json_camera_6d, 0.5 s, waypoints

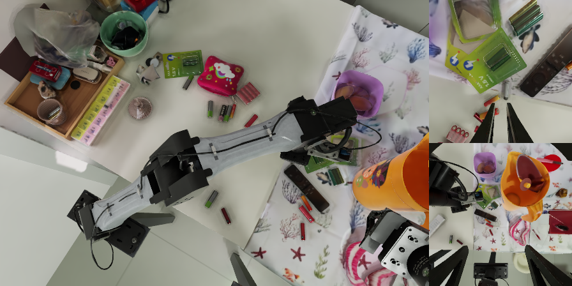R 294 141 432, 21 -16 96, 88 47 -12, 92. L 215 13 722, 21 21 95, -30 94 -14, 20. Camera 758, 0 -26 -97
{"right": {"position": [0.294, 0.141, 0.432], "rotation": [0.431, -0.870, -0.241, 0.877, 0.466, -0.117], "gripper": 0.092}, "left": {"position": [0.215, 0.013, 0.722], "rotation": [0.929, 0.260, -0.262, -0.303, 0.942, -0.141], "gripper": 0.020}}

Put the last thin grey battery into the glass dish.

{"right": {"position": [0.294, 0.141, 0.432], "rotation": [0.429, -0.870, -0.241, 0.877, 0.465, -0.117], "gripper": 0.092}, "left": {"position": [0.214, 0.034, 0.761], "rotation": [0.926, 0.269, -0.265, -0.320, 0.931, -0.174], "gripper": 0.021}}
